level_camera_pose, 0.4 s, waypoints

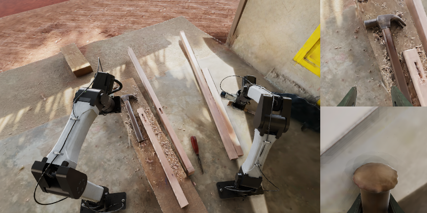R 438 873 590, 5 95 29, 46 -29 84, 31. L -231 641 431, -6 89 44, 99 1 11, 49. Camera 892, -2 83 56, 100 3 0
R609718398505595529546471584031 L442660358494589544599501511049

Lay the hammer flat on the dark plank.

R610717398505595530545471584025 L442660358495589545599501510050
